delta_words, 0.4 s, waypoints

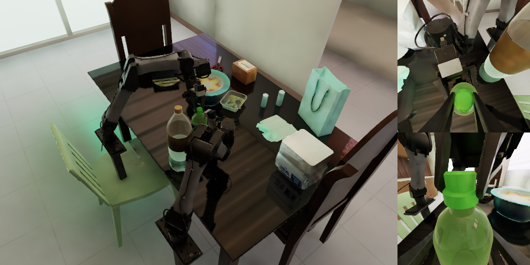R 3 903 934, -69 0 73, 73 2 69, 73. L 2 825 935, 29 64 -71, -92 -1 -38, 32. Camera 1038, 0 72 69, 100 0 0

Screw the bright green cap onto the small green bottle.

R left 4 down 6 near 5 tipnear 1 ccw 1 close 23 L right 3 down 4 tipaway 1 cw 6 tipright 1 close 17
